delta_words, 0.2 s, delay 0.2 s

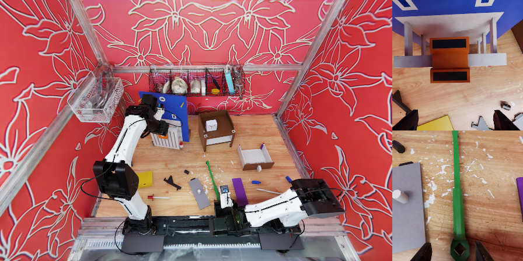R 109 808 251, -20 67 72, 98 7 20, 46. L -198 612 541, 5 90 44, 97 5 -22, 78. Camera 862, -1 75 66, 100 1 0

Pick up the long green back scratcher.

R right 10 down 10 near 5 tipaway 3 ccw 2 tipright 4 close 1 L left 6 up 8 away 17 tipaway 1 ccw 2 tipright 3 open 1
